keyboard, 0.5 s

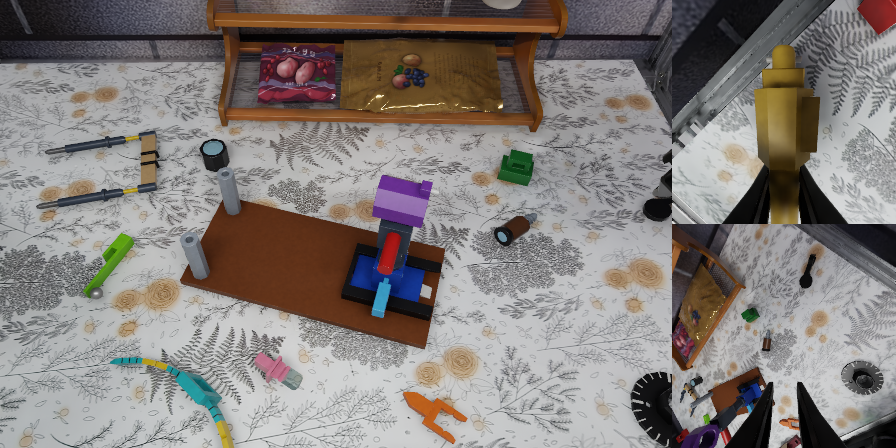R 323 386 315, 3 88 47, 66 33 -67, 25. L -466 557 242, -25 96 11, 62 7 78, 26. Camera 590, 1 81 59, 100 -1 0

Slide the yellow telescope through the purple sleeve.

R> x1 L> d39 r24 w23 i3 e2 l5 x26
